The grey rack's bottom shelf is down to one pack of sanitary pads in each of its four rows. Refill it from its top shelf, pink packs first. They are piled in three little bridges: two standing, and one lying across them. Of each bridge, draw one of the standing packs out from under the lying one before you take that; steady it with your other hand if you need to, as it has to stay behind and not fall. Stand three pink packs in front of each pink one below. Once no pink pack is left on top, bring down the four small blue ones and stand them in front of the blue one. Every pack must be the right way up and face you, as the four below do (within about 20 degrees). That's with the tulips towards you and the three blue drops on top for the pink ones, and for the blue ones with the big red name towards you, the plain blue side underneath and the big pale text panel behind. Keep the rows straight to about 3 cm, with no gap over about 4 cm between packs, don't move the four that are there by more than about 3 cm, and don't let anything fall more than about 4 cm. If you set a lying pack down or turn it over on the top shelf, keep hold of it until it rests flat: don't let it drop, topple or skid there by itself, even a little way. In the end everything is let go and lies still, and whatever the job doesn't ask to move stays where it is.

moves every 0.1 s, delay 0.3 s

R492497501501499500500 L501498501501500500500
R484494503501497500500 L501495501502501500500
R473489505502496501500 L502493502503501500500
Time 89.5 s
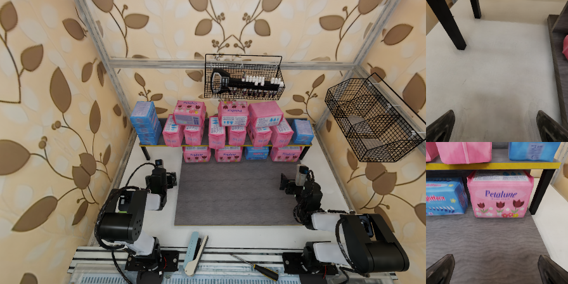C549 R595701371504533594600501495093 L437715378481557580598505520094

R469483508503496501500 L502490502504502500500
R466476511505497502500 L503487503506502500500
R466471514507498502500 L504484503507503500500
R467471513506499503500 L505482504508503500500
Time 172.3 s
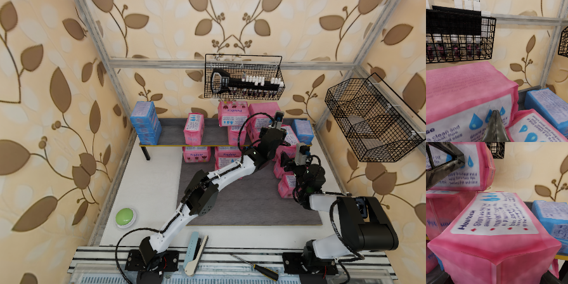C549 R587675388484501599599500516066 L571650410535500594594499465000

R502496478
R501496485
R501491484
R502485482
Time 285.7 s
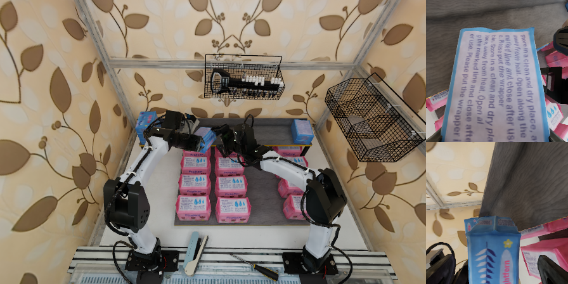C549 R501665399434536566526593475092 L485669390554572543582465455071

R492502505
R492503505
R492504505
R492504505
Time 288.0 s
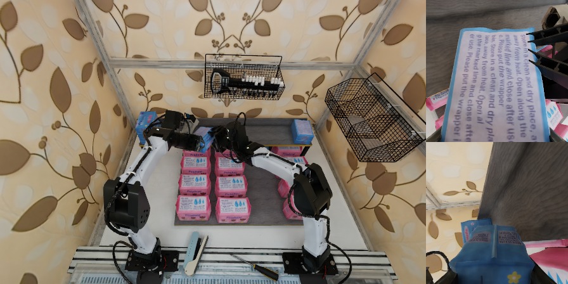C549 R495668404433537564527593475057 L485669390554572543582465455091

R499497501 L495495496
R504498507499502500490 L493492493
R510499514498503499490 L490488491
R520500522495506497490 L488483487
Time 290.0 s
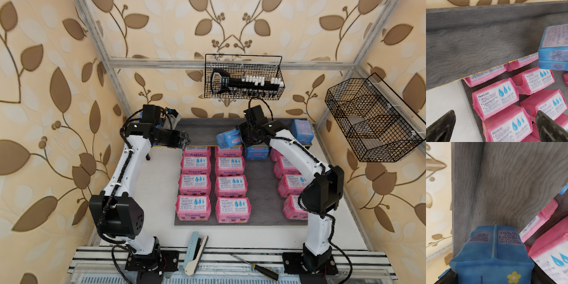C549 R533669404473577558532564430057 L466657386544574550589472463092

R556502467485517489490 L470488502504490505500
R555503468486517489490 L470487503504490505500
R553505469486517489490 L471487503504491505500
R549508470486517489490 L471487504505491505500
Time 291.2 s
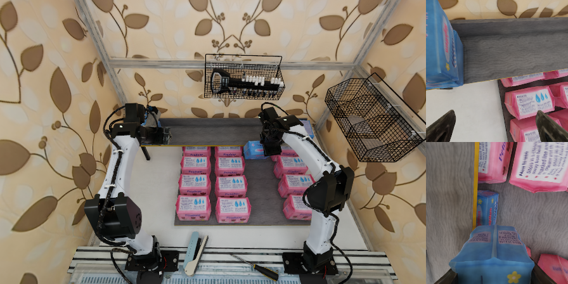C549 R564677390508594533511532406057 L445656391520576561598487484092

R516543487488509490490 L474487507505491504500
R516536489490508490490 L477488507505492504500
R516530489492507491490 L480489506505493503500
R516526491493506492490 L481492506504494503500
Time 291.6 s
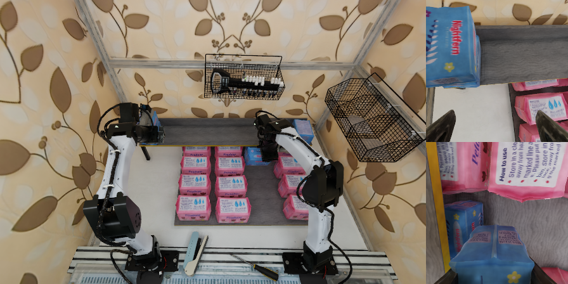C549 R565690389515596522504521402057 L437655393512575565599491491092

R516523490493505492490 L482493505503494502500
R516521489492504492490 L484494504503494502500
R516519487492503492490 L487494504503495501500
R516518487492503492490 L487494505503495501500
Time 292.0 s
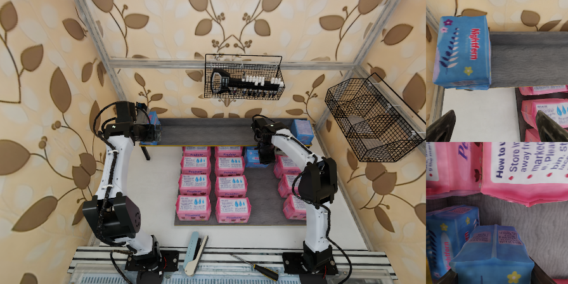C549 R565696391517596520501520402057 L433654394507574567600495496092

R516516488493503493490 L485495504502495501500
R516517489493503493490 L484495504502495501500
R517517488492503493490 L485495505502495501500
R517515487492503492490 L488495505502496501500
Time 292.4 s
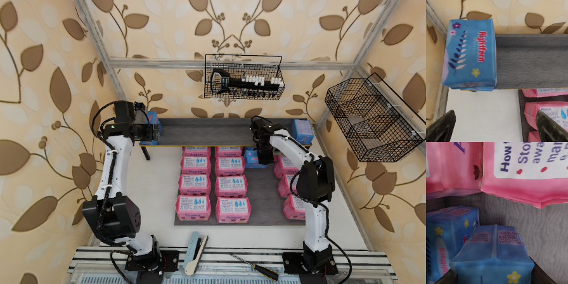C549 R565700392518596519501519402057 L431653394504573568600496498092

R517513485492503492490 L491495504502496501500
R517510485493503493490 L492495504502497501500
R517507485493503493490 L492495504502497500500
R517507485493503493490 L493495503502497500500
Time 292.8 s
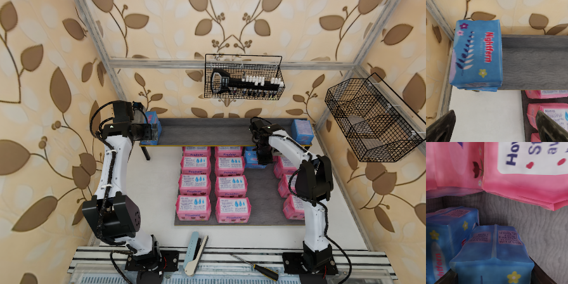C549 R565702393518597519501519402057 L429653395502573568600497500092

R517507485493503493490 L494496503502497500500
R516507486494503494490 L495498502
R512507487494502495490 L497498501
R508506489495501496490
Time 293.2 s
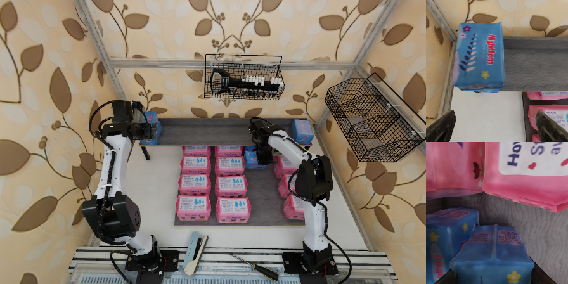C549 R565702393519596519501519402057 L429653395501572569600498501092

R503502494497500498490
R501502497
R499502498
R499502499
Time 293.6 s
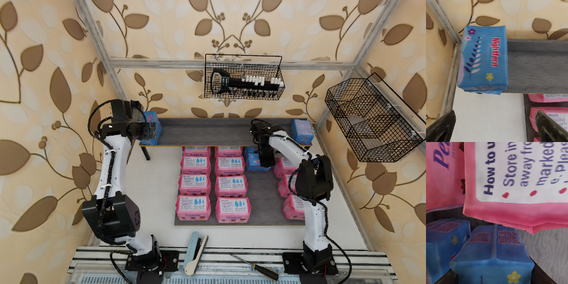C549 R569703390524596514500514401057 L427652396500571570600498502092

hold
hold
hold
hold
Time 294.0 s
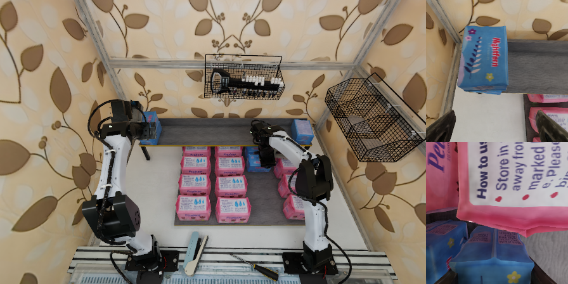C549 R569704390525596513500513401057 L427652396500571570600497502092

L496503504
L492504507500499501500
L491504507
L492503507
L493501506501500502500
L493500506
L495502507
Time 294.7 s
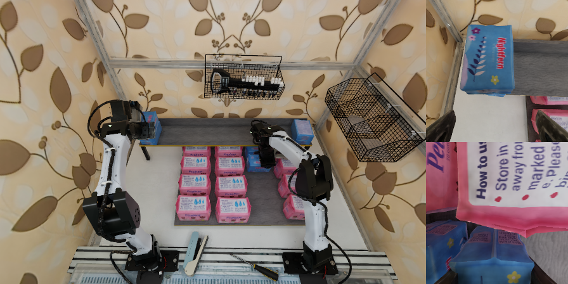C549 R569704390525596513500513401057 L425654397499572569600497504092

L497503507
L499504508
L500503506
L500501504
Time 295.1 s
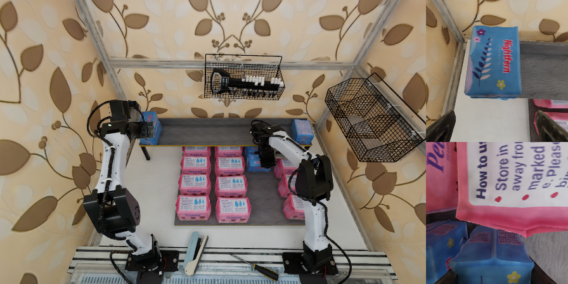C549 R569704390525596513500513401057 L424655399498572569600497505092

L500500502
hold
hold
hold
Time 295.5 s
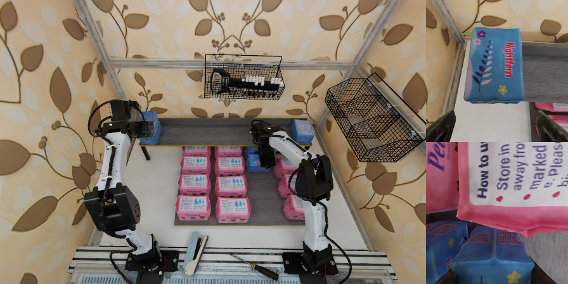C549 R569704390525596513500513401057 L423656401498572570600498505092

L501506505
L501510510
L501516514
L501519516
L501514511
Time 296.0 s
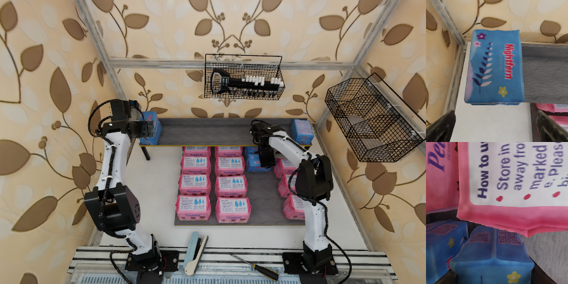C549 R569704390525596513500513401057 L423656401498571570600498505092

L502514510
L503513509
L503514509
L504515508
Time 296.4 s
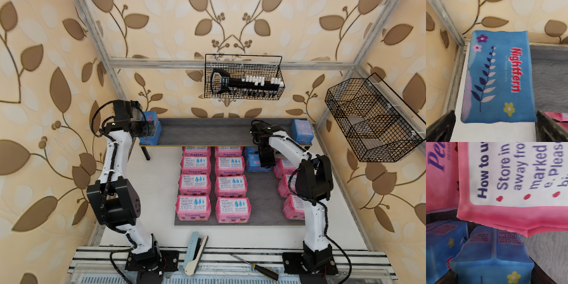C549 R569704390525596513500513401057 L421660406497571570600499505092

L505515507
L505514506
L505513506
L505514506
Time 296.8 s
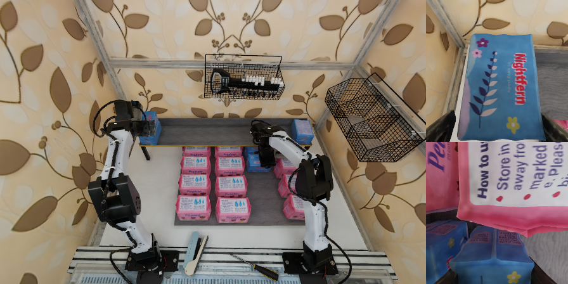C549 R569704390525596513500513401057 L421662409497570571600499505092

L506512504
L506510502
L506508500
L506507499
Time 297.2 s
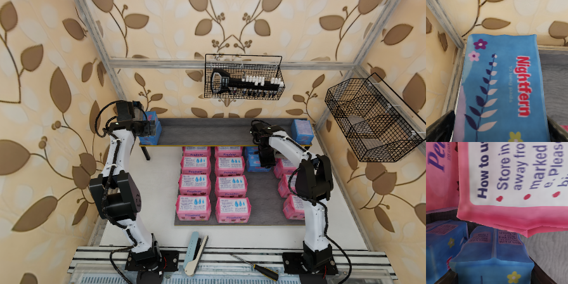C549 R569704390525596513500513401057 L421664411497570571600500505092

L506508499
L505508498
L503506498
L501503499
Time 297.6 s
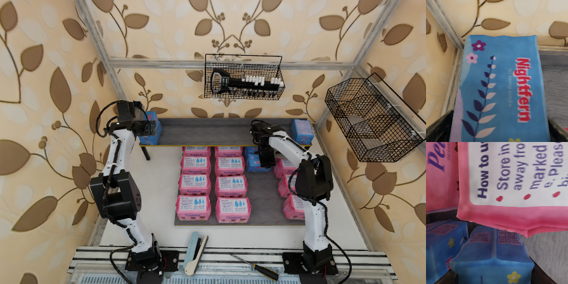C549 R569704390525596513500513401057 L421665412497570571600500505092

hold
hold
R500504500500500500530 L500499500501500500460
R500508500500500500530 L500499500501500500460
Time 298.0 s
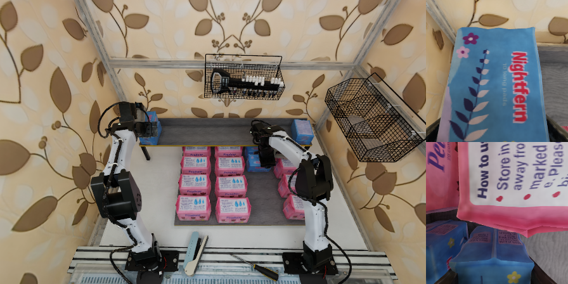C549 R569704390525596513500513401057 L422666411498571570600499504092

R500507500500500500526 L500499500500501500460
R499504501 L500499499500501500460
R499501502 L500499499500501500460
hold
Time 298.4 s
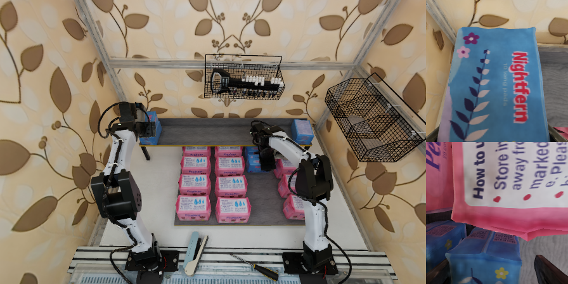C549 R569705389525596512500513401085 L422666411497571570600499504077

R500497501 L500494498
R500493501 L499490497
R500486501 L500483490
R500480501 L500476483
R499471500 L501477484
R500467498 L502478487
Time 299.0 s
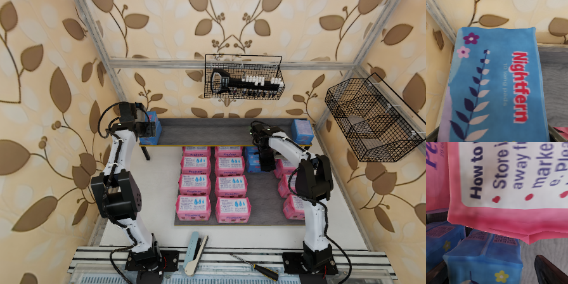C549 R569705390525596513500513401085 L422666411497571570600499504077

R496466496501497501500 L501479491
R493469494502495502500 L500479495503501501490
R491474493503493502500 L500479495504501501490
R490472494504492503500 L500479496504501501490
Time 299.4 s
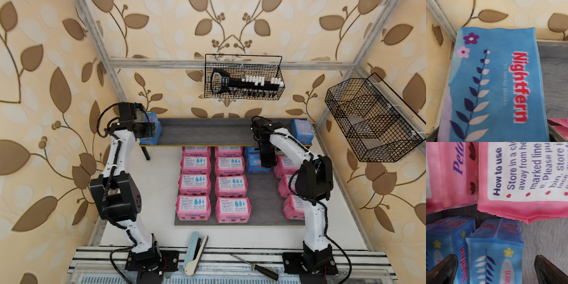C549 R569698391524596515499515401085 L423666408498573568600499504077

R488469496506491504508 L500480497504501501490
R489469497507492504508 L499483499504500501490
R490472498508492504500 L499490501
R489476498508492504500 L499498501
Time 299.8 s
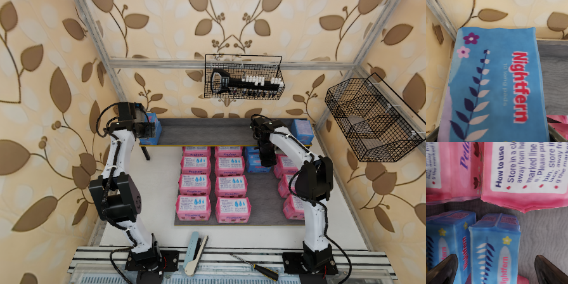C549 R567695390522596515503515401087 L423664407498573568600499504077

R490478499507492504500 L498502502
R489478501507492504500 L498502502
R490478501508493504500 L499502502
R492480500507495504500 L499502502
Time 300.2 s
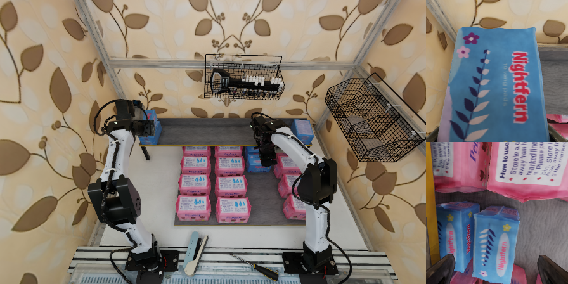C549 R564691389519596519509518402092 L423660407498571570600500504077

R494481500506496503500 L500502502
R495481502505497503500 L500502502
R496482501505497502500 L500502502
R497482501505497502500 L500502502
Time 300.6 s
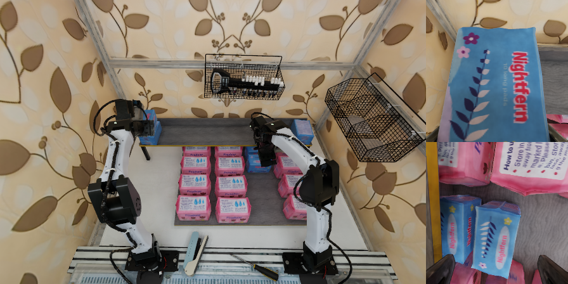C549 R562690389516596522513520403092 L423660407497571570600500504077

R497482501505497502500 L500502502
R497484501505498502500 L500502501
R498488501504499502500 L500502502
R498494501 L500502501
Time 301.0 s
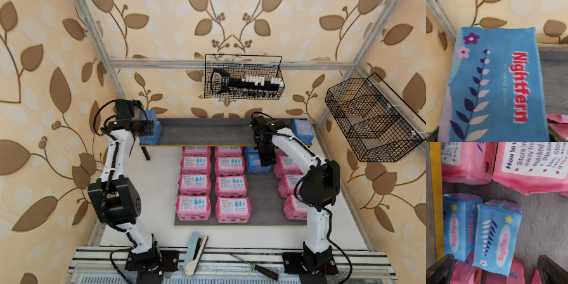C549 R562689389515596524514522403092 L423660407497571570600500504077

L500502501
R500503501 L500502501
R500503501 L500503501
R500503500 L500503500
